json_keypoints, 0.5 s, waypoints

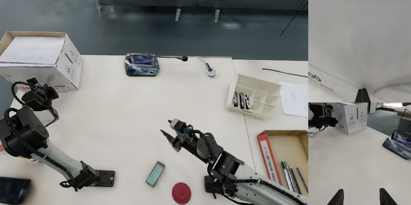R 210 -17 220, 57 77 -27, 80 -60 0, 46. L 436 630 86, 86 43 -29, 44 -90 -1, 0. Camera 58 26 835, 38 2 -92, 5 -100 0
{"right": {"points": [141.0, -109.8, 252.8, 183.3, 2.6, 220.4, 236.4, -36.7, 220.5]}, "left": {"points": [333.7, 579.2, 121.1, 440.8, 621.4, 85.9, 431.9, 639.3, 86.0]}}

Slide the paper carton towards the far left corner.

{"right": {"points": [141.0, -109.8, 253.0, 183.3, 2.6, 220.4, 236.3, -36.6, 220.5]}, "left": {"points": [316.5, 567.4, 130.6, 427.1, 602.6, 95.4, 411.7, 634.0, 95.6]}}
